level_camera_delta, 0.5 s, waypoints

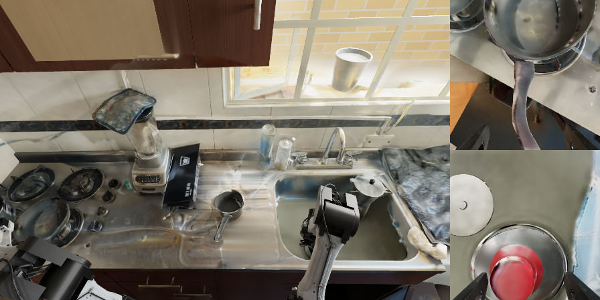R 365 997 387, 42 90 9, 14 4 -99, 76. L -643 715 264, -29 87 40, 89 8 45, 74. Camera 1043, -2 71 70, 100 3 0

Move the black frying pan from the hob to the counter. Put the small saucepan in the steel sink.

R492433508498498500501 L500500500500500500501
